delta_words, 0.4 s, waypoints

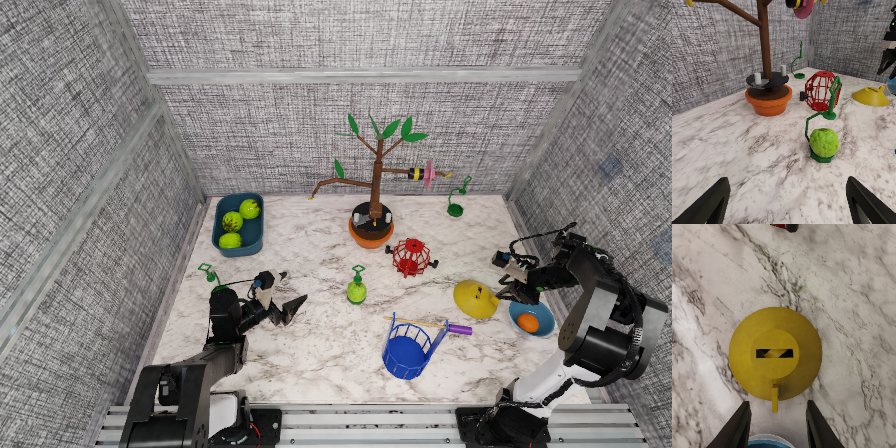R 447 796 434, -44 86 26, 47 -3 88, 41. L -118 738 409, 74 13 66, 67 0 -74, 83. Camera 887, -1 77 64, 100 1 0

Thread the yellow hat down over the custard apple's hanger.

R left 1 down 16 near 5 tipaway 0 close 1 L close 1
